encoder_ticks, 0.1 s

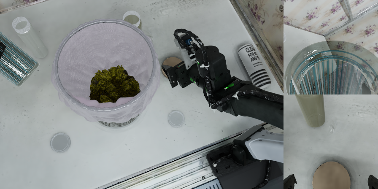R joints 12 73 20 18 0 1, 326 -230 84, 80 17 -57, 21 -98 0, 92. L joints 9 87 56 15 64 -44, 407 213 278, 55 -82 -12, -38 -38 84, 76. Camera 13 9 835, 31 -12 -94, -35 -94 0
2189,2881,2275,2249,2053,2056,92,2147,3043,2689,2219,2778,1548,76

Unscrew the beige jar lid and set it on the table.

2188,2878,2274,2248,2054,2056,93,2138,3103,2537,2582,2668,1848,36
